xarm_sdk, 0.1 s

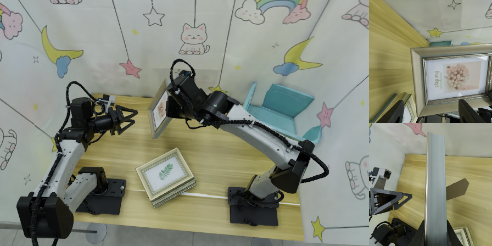R 232 27 304, 47 49 -73, 22 -87 -44, 20. L 232 179 209, 47 -82 -34, 11 -33 94, 64. Camera -162 -40 955, 46 3 -89, 7 -100 1
right.set_servo_cartesian([231.9, 26.5, 304.4, -149.0, -31.1, -3.0])
right.set_gripper_position(184)
left.set_servo_cartesian([232.1, 179.4, 208.8, 109.7, -3.8, 28.4])
left.set_gripper_position(575)

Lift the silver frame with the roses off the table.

right.set_servo_cartesian([240.1, 29.8, 314.9, -146.2, -33.6, -6.1])
right.set_gripper_position(0)
left.set_servo_cartesian([232.1, 179.4, 208.7, 109.8, -3.8, 28.5])
left.set_gripper_position(578)
